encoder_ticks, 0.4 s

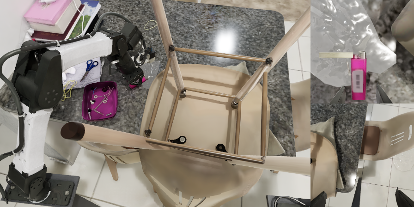R joints -12 77 99 -84 -7 -11, 276 -438 315, 50 2 -87, 2 -100 -1, 92. L joints -27 130 104 -51 6 20, 433 165 34, 16 -18 -97, -73 -68 1, 40. Camera -93 -4 707, 53 10 -84, 11 -99 -5
1908,2921,3174,1095,1972,1923,92,1743,3529,3236,1464,2113,2275,40

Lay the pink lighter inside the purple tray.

1908,2921,3174,1095,1972,1923,92,1743,3539,3213,1480,2106,2270,40
